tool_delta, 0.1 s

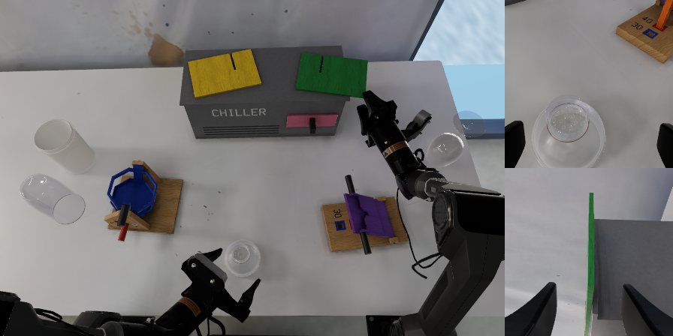R 246 683 506, -33 -1 94, 0 100 0, 46. L -66 748 130, 54 55 63, 78 -5 -62, 99. Camera 852, -4 90 44, 100 4 0

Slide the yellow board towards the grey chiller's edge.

R500500500500500500499 L540558506480504488501
